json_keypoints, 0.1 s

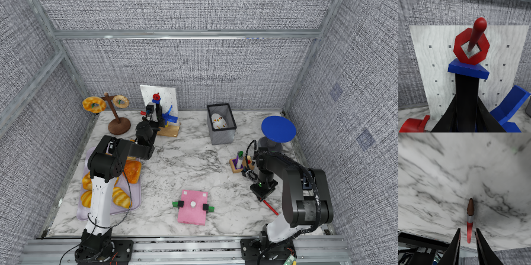R 198 -322 23, -19 -9 -98, 60 -80 -4, 26. L 598 152 173, 97 -16 17, -16 -99 -1, 25. Camera -128 -44 878, 63 -1 -78, -1 -100 0
{"right": {"points": [219.9, -310.6, 140.2, 183.9, -303.9, 23.7, 211.4, -340.1, 22.0]}, "left": {"points": [481.0, 171.2, 152.6, 594.2, 129.7, 172.4, 601.5, 174.4, 172.7]}}

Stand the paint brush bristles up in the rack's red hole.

{"right": {"points": [222.0, -311.3, 132.7, 184.1, -305.2, 16.7, 212.0, -341.7, 14.8]}, "left": {"points": [481.0, 171.2, 152.6, 596.2, 142.2, 172.5, 599.4, 161.9, 172.6]}}
